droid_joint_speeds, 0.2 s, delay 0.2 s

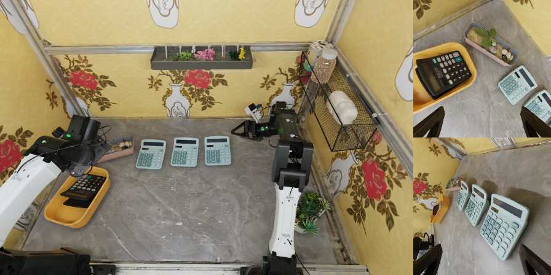R joints -8 138 121 -63 -63 -23, 511 -227 143, 21 87 -44, 47 -49 -74, 92. L joints -16 75 77 -64 -25 -63, 305 290 254, 54 29 -79, 73 -63 27, 92. Camera -149 -120 859, 67 3 -75, 2 -100 -3

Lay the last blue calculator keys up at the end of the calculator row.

[0.00, -0.02, 0.00, -0.01, -0.02, 0.00, 0.00, 0.00, 0.00, 0.01, 0.00, 0.00, 0.00, 0.00]
